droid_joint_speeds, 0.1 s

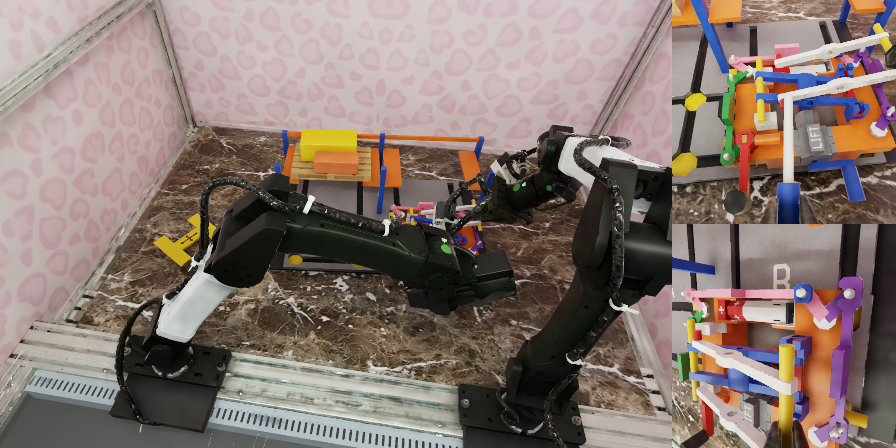R joints -6 97 73 -54 -35 -5, 348 -241 129, 20 55 -81, 11 -84 -54, 7. L joints -80 124 105 -50 -55 -70, 219 -138 141, 82 -2 -57, -2 -100 1, 12. Camera -278 -32 746, 67 10 -74, 15 -99 0

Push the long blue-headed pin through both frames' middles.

[0.00, 0.01, -0.03, 0.04, 0.00, 0.00, 1.00, 0.00, 0.00, 0.00, 0.00, 0.01, 0.00, 1.00]
